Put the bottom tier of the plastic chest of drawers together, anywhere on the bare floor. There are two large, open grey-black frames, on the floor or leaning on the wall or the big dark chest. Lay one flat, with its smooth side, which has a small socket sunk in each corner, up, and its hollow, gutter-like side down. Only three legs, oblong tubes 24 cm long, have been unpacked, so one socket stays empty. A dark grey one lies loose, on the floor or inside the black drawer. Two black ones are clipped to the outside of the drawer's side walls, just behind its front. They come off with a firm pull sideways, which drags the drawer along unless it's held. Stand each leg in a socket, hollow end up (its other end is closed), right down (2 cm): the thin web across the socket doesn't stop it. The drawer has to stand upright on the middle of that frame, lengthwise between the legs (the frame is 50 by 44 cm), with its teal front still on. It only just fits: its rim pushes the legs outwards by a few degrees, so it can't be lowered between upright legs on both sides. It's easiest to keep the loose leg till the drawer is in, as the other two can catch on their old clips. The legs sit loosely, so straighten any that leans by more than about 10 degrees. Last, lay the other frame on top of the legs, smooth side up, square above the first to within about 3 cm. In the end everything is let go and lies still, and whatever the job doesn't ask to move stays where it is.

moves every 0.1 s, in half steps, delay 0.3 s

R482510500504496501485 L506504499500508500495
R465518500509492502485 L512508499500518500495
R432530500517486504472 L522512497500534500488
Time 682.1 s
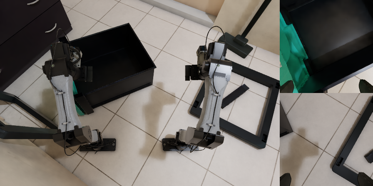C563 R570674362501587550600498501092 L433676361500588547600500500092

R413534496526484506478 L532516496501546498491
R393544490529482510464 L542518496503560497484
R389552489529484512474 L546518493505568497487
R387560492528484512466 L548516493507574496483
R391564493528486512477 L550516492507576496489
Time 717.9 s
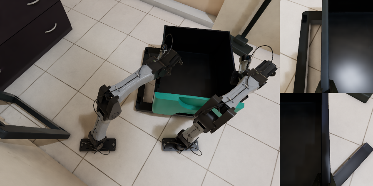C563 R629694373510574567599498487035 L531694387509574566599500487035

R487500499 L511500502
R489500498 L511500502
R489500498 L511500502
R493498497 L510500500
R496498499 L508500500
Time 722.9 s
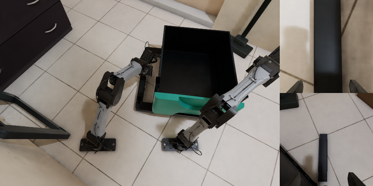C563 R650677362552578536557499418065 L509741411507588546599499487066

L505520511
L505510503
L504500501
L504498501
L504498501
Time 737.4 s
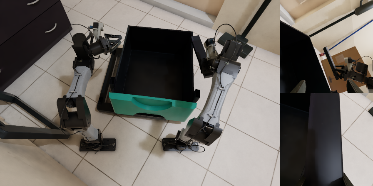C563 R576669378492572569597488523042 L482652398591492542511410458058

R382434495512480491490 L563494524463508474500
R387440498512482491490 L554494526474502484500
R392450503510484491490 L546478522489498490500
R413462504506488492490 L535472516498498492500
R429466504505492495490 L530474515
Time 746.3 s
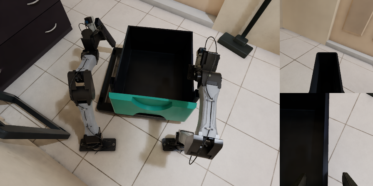C563 R572683373508574567599499489050 L444682454516503599595474486022

L507532496494502499490
L507532494494500499490
L507526496
L506514499
L502502500
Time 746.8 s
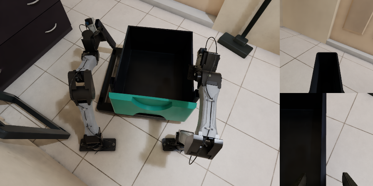C563 R573683373509574567599499488050 L444684454516504599595474486022

hold
hold
hold
hold
hold
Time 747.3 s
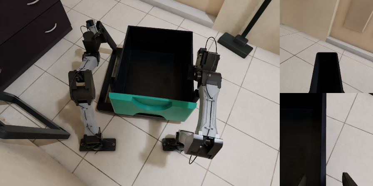C563 R573683373509574566599499488050 L445686454516506599595473486022

hold
L502514500
L502528501
L502540501
L502548501
L499538494
L497524486
L493512479496500501490
L487510472494502501490
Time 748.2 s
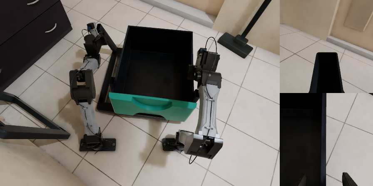C563 R573683373509574566599499488050 L445692453515505599595473486022

L490510482488502503490
L495510497482506504490
L496508509481506507490
L497504515483508506490
L512504516485508516490
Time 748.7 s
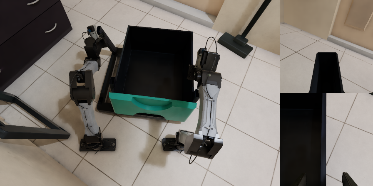C563 R573683373509574566599499488050 L444693452515507599596474488022

L525508517488508526490
L540512513492506535490
L552516510495504540490
L547522505496502536490
L532522505498500527490
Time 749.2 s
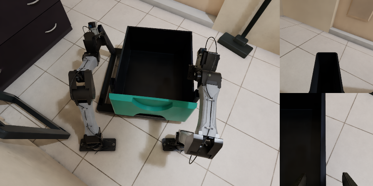C563 R573683373509574566599499488050 L447693454516517597597481487022

L518516508500500516490
L511514512498500509490
L504512509
L502510510
L500510508
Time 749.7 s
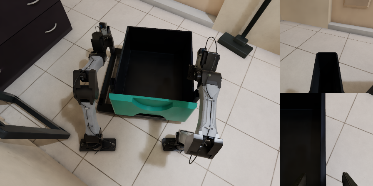C563 R573683373509574566599499488050 L454696454515520597599497486022

L500510508
L500510508
L500510508
L500510508
L499510506
L499510504
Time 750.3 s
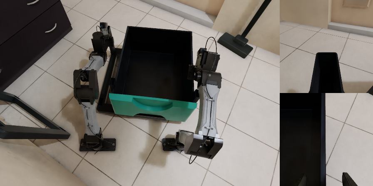C563 R573683373509574566599499488050 L455696455515520597599497486022

L499510502
L499510502
L499510502499500502529
L500508502499500502529
L500508500498500500522
L499486496
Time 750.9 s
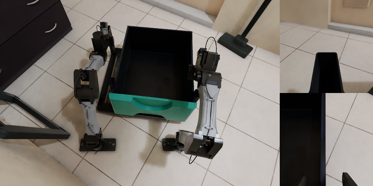C563 R573683373509574566599499488050 L455696455515521597599498486027

L501474496
L501476496
L499466480
L495460462
L492446432
L487432413
L493426391500500500500
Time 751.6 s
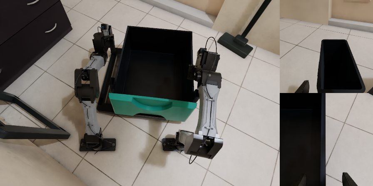C563 R573683373509574566599499488050 L454700454514524596599498486049

L498430377494500499500
L504442370488498501500
L508450371484498502500
L517458371482498502500
L519462370480498503500
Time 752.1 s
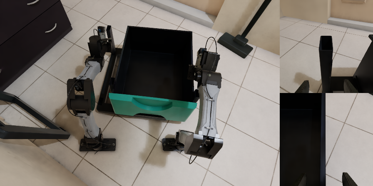C563 R573683373509574566599499488050 L454688433514529595599498486049

L519464370478498503496
L519464372478496503500
L520466376480496503500
L518462378480494503500
L517454381482494502500
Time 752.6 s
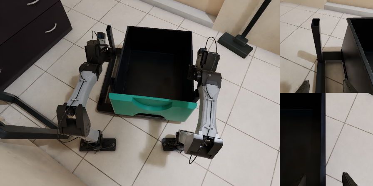C563 R573683373509574566599499488050 L459681401514550586599499485046

L516442385485492499500
L516442385487490499500
L516448385485490499500
L513458398487488499500
L508462414489486496500
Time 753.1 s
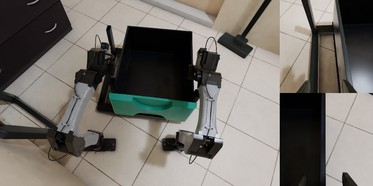C563 R573683373509574566599499488050 L465677376512566574599501483046

L504478437493486496500
L500490455497486495500
L496506476501488496500
L494514491503490495500
L493518497501490498500
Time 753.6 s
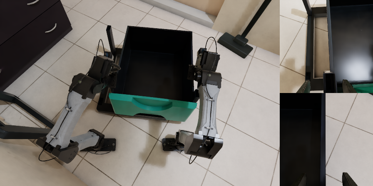C563 R573683373509574566599499488050 L468673357510575565599501484046

L496516501500494500500
L496510501
L496510501
L496508501
L497508503
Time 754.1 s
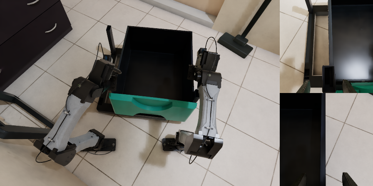C563 R573683373509574566599499488050 L468673355509574566599500487046

L498506500
L498504500
hold
hold
hold
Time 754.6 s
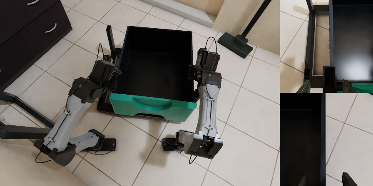C563 R573683373509574566599499488050 L467675355508574567599500488046

hold
R496514501 L500514502
R491528504 L500528502
R490542500 L498540500
R491544496499500502500 L496542501496500501500
R490540494 L496540501
